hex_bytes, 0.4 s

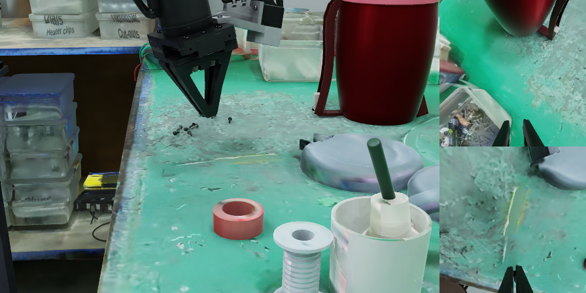R -16 182 624, 22 97 4, 44 -6 -89, 5. L 90 116 978, 42 86 -30, -73 13 -67, 16. Camera 256, 0 35 94, 100 1 0

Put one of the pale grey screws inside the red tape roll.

712A627BD8537FF6F7F9D8ECA9492D6E778BA0CD48
